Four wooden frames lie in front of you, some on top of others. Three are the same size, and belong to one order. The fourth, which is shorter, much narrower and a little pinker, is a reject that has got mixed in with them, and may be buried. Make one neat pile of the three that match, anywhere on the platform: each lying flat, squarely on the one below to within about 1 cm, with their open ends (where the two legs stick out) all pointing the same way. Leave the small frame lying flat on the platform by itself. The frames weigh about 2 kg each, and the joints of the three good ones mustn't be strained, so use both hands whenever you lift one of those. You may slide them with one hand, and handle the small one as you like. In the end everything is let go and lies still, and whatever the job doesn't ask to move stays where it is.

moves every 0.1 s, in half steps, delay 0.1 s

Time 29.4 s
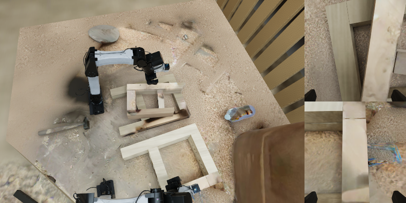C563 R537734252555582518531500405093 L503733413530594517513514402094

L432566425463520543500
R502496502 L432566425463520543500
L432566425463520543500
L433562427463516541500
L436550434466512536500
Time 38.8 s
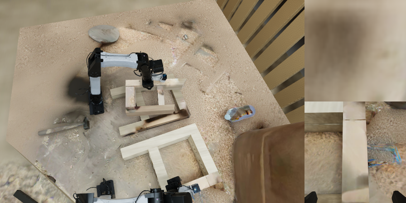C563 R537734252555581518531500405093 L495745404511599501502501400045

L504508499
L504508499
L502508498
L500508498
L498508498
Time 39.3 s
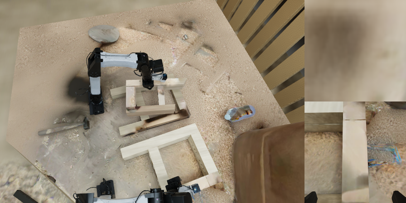C563 R537734252555581518531500405093 L496745404512599501502501400045

L496508499
L496508499
L493508507
L491508513
L481508531
L474506548499498504490
L463502570500496502490
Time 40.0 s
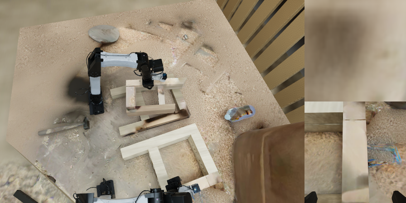C563 R537734252555581518531500405093 L495746405512599500503500400045

L457498583
L460494567502500500490
L459490563502502500490
L457492561
L455496560500506502490
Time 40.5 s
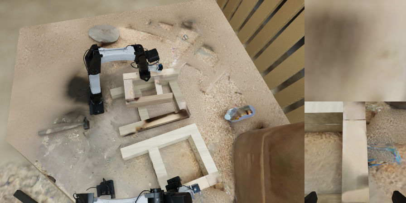C563 R537734252555581518531500405093 L489746422512599502511501401045

L448498565499504504490
L444500572499502506490
L445500568499502506490
L446500565497504505490
L448500563495504505490
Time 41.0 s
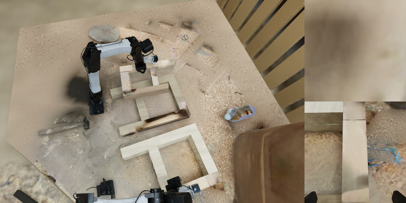C563 R537734252555581518531500405093 L481746439513599504515502401045

L453500558493506507490
L455500560493504507490
L458500565493504507490
L461508561490504508490
L459518563488504510490
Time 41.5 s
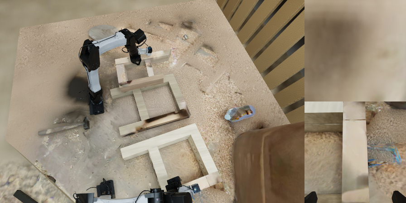C563 R537734252555581518531500405093 L474743455516598507518504402045

L454524564485502513490
L452526557485502513490
L452528557485502513490
L450528555485502511490
L453530552483502511490
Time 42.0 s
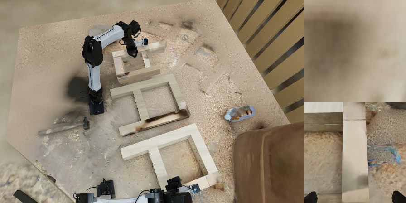C563 R537734252555581518531500405094 L467744472516598509521506402045

L453544550482502511490
L453552541481500512490
L457558532481502512490
L465550511481502512490
L473546503482504511490
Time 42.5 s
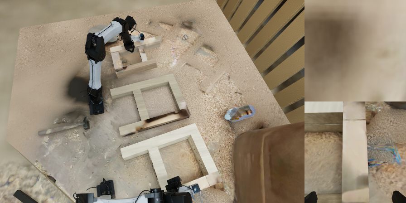C563 R537734252555581518531500405094 L461750485515598510523506403045

L476540497482502511490
L476538497482502509490
L476538495482502509490
L473536494482500509490
L471534490482500511490
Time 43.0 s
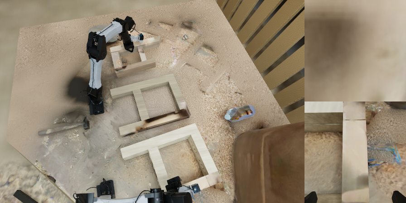C563 R537734252555581518531500405094 L460754489516598509523506403045

L474532489482500511490
L476532487482502511490
L477534485482502511490
L477530483482502511490
L478528479482500511490
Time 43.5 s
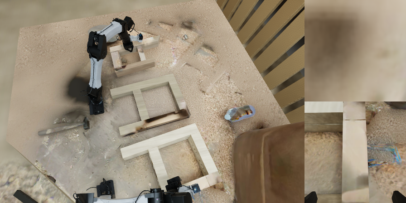C563 R537734252555581518531500405094 L459756492516598510523506403045

L479524475482500511490
L479522473482500511490
L479522471480500510490
L480522469479500512490
L480520469479500512490
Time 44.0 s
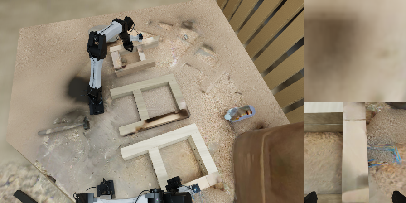C563 R537734252555581518531500405094 L459757493516598509523506403045

L480516469482500511490
L480508469484500509490
L481502472488500508490
L486500477491500506490
L489500482493502505490
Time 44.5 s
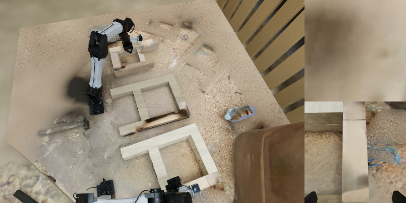C563 R537734252555581518531500405094 L457759491513599504523501403045

L493498486
L496498491
L497498493
L499498496
hold
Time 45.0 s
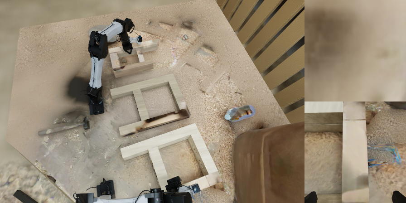C563 R537734252555581518531500405094 L456759489512599502523499403045

hold
L498504498
L500510498
L500526498
L501538496
L501542496
L499548496
L499544496
L498544498
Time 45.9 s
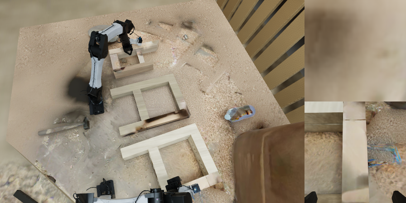C563 R537734252555581518531500405094 L456763489512599502523499403045

L498544498
L498544498
L498544498
L497546495
L497542495
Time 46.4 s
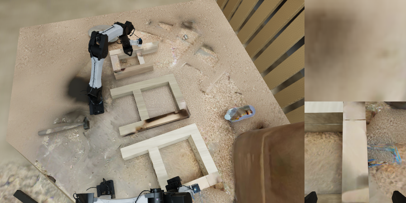C563 R537734252555581518531500405094 L457765489513599503523500403045

L497540495
L497536493
L497534493
L497534495
L497534493
L497532493
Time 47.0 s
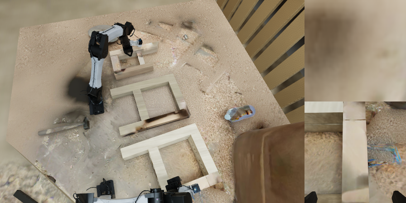C563 R537734252555581518531500405094 L457767489513599503523500403045

L497524495
L496512497
L498508500
L500508498
R499502504 L492526500498498508490
R496502509 L482544500497500514490
R493500523 L479548502497500516540
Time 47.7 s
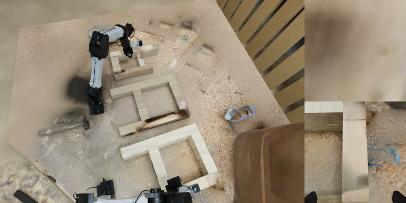C563 R537734252555581518531500405094 L456770489512599502523500403045

R488500536 L477550501499500516540
R483502556 L481542502499500514540
R479504565500504502500 L475536511505500517514
R475508572499506504500 L473530513507500518509
R475508574499510504500 L474522517509500516500
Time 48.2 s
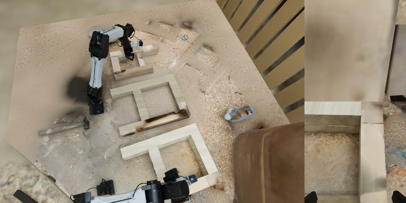C563 R535733263555581521535500406094 L459769487517598498523494403093

R478510557499512504500 L474518519511500517500
R479508555497514504500 L471502521511500518500
R480508557497514504500 L469490520511500518500
R483506554497512504500 L469490522510500520500
R484506560497512504500 L465480521510500522500
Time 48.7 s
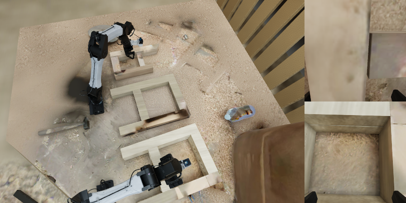C563 R529733279554581522536501407094 L461763486522597498523493403094

R488506561497514504500 L461474519509500524500
R489510555495512503500 L460482518507500526500
R486514560495512505500 L458486516507502528500
R486512560495514505500 L456490517507500528500
R488512557495512503500 L456502517505500527500
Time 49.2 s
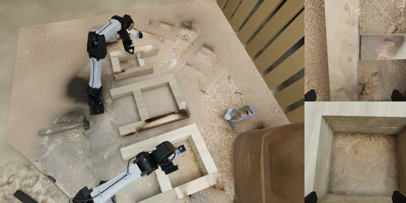C563 R525732294553582522536501407094 L461750486524597499523494403094

R484512560493512503500 L459514512507500528500
R484514558493514503500 L463522509507500526500
R487512554493512503500 L465528509507500524500
R486516558493512503500 L477534493508500520500
R486518558493512503500 L484542478509500516500
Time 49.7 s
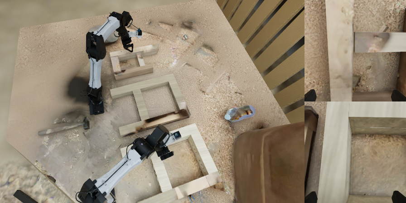C563 R520732310552582521535502406094 L461742483525597499524493403094

R487518554491512502500 L488548477511500517500
R485520552491512502500 L501546476516498511500
R486522548492512500500 L509548475519496508500
R488522551492512500500 L513552466519496506500
R491522535492510500500 L508548489519496508500
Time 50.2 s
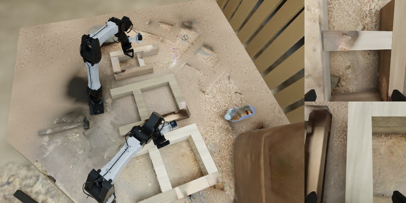C563 R516733323552583521534502406094 L463742469530595497523490403094

R491524535492510500500 L509548494521494506500
R490526537492510500500 L512554490522492504500
R487528553492510500500 L514560470520492504500
R490528539490508500500 L512552490519492508500
R489536534490508500500 L517550495522492504500
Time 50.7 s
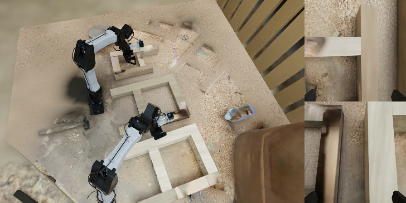C563 R513734334551583521533503406094 L469743454538593498522489403094

R489538533490510500500 L518554493524490503500
R488540547490510500500 L517562475522488502500
R490538537490508498500 L514552491524490505500
R490550531490508500500 L521548498524488501500
R493558525488508500500 L523554497524486501500
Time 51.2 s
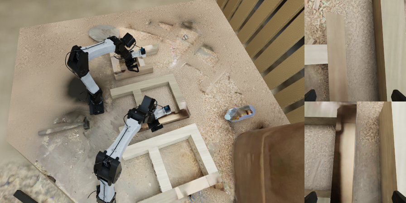C563 R509739344550584520533503406094 L475744440546589500521489403094

R493562533490508498500 L524560480525484499500
R494554527490508498500 L519554496526486503500
R494556517490506498500 L522550504529482500500
R502552513495508495500 L525552509531478500500
R506552509495508495500 L524558501531478500500
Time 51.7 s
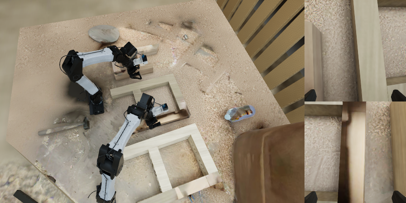C563 R507746350549585518532502405094 L479747426554584499519487403094

R504556509493506494500 L523554507531478500500
R504562503491506496500 L521548525533476499500
R503564496488506498500 L519544535533476499500
R504558493490506498500 L517544538533476501500
R504554493491506496500 L514540540532478502500
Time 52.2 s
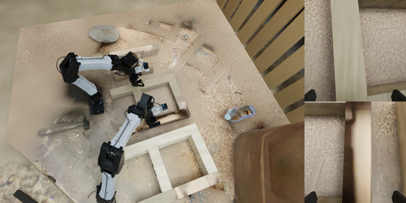C563 R507751352550585519531503405094 L483750416558582500519486403094

R502550492491504496500 L512540543532478502500
R504546493491504496500 L509538547532478502500
R504544493491504496500 L507540546532478502500
R502546490490504498500 L507538546530478502500
R502548488488504498500 L507538546530478502500
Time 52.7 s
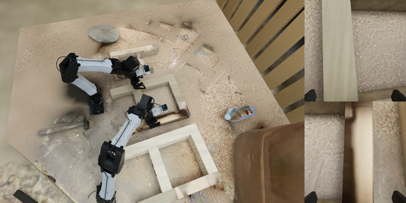C563 R507753353550584519531504405094 L485752413559580501520487403094

R502548488488504498500 L506536550530480504500
R502542490488504498500 L503534554532480504500
R502542488488504498500 L501532557531480506500
R500540488488504498500 L499534557531480506500
R500538488488504498500 L499534557529480506500
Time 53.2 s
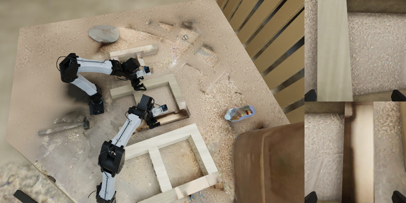C563 R507754352550584519530503405094 L486752411561579502520487403094

R500534490490504498500 L499534557529482506500
R500522492492502498500 L499530555527482506500
R501506496 L504518552526484503500
R502496498 L505504546524486501500
R502494500 L504496540520488500500
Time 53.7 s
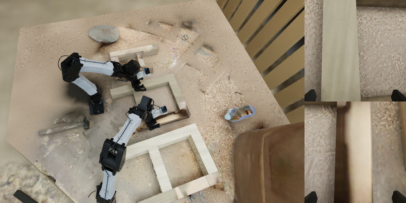C563 R507759351551585514529498404094 L486757415559581509525492403094

R500496500 L500496531516490501500
R500496500 L495500524512492502500
R500496500 L495502515507494504500
L496502507504498503500
L495502503
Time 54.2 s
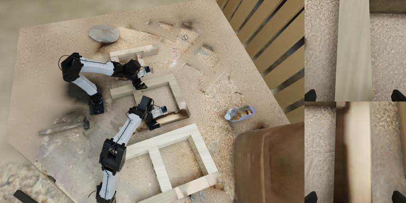C563 R507759351551585514529498404094 L487756418559579517528499404094

hold
hold
L499502496
L499502496
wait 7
R504514503 L504516501
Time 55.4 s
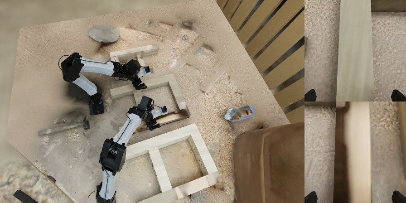C563 R507759351551585513529498404094 L486757419558580517528500404094

R507532504 L509534504
R511546506 L515548505
R513558507 L517546506
R511564504 L523530507504500493500
R510558502 L525510507504500491500
R510552500498500502494 L523506507504500491494
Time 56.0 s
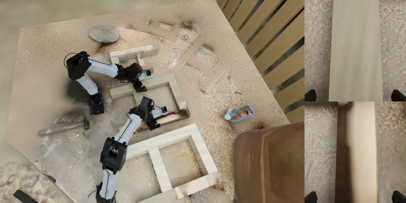C563 R508764352552584515529499404094 L487767419555582516528500404094

R510544500500500502494 L521506508504498491494
R510544500500500502495 L517510508504498493500
R509548498 L515514505503498495500
R509550498495500503487 L513512505501500494488
R509548496495500503488 L511510504501500494488
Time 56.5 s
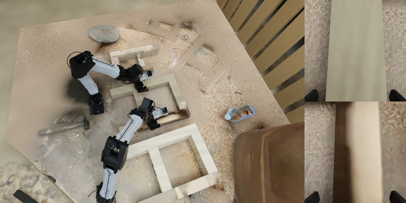C563 R509767353552584515529500404082 L489769419557581516528500404084

R507540495495498503493 L507508504501500496493
R507532495 L504506501
R505526497 L500504500
R503524496 L498502500
R503524495
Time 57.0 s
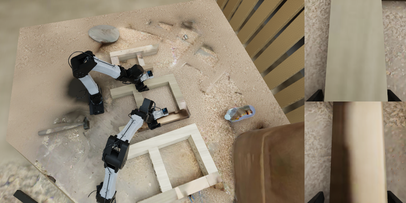C563 R510769353552584515529499404076 L490769420558580517528500404077

R503524495
R503524495
R503524495
R503524495
R501524494
R501522496
R498514498
R498508500500500500460 L496502499500500502460
